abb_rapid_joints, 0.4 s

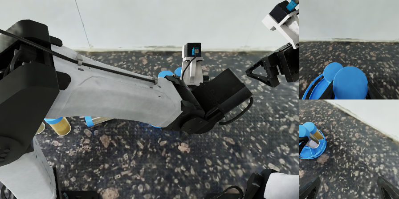R joints -27 72 64 -60 -36 -55, 285 -264 197, 54 39 -75, 58 -82 -1, 94. L joints -67 102 62 -11 -60 -46, 291 -80 138, 92 5 -39, 4 -100 -2, 47. Camera -78 -1 547, 59 2 -81, 2 -100 -1
T_ROB_R: MoveAbsJ [-27.5,71.7,64.1,-60.4,-35.9,-55.3], vmax, fine, tool0;
T_ROB_R: g_MoveTo 94.1;
T_ROB_L: MoveAbsJ [-67.0,101.6,61.5,-11.4,-59.6,-46.1], vmax, fine, tool0;
T_ROB_L: g_MoveTo 47.4;

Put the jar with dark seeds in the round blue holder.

T_ROB_R: g_MoveTo 94.3;
T_ROB_L: MoveAbsJ [-67.7,102.2,59.9,-9.5,-60.1,-47.0], vmax, fine, tool0;
T_ROB_L: g_MoveTo 2.9;
